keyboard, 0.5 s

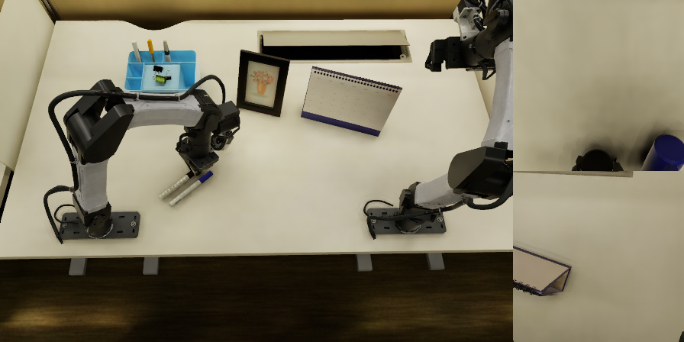R 445 674 588, 0 89 46, 100 -2 4, 92. L -156 956 451, -18 97 -18, 68 -1 -74, 17. Camera 972, 1 91 42, 100 -1 0

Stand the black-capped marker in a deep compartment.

L> a30 r69 w44 i12 q6 l5 x4
